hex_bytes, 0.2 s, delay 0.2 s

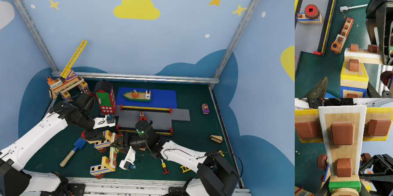R -130 724 284, -94 34 -6, -34 -94 6, 31. L -186 710 345, 49 87 2, 13 -5 -99, 57. Camera 901, 3 78 62, 100 -3 0

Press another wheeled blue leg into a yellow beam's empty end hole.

8017FC8067F3810801FFF87177370E8C08627AB5F6
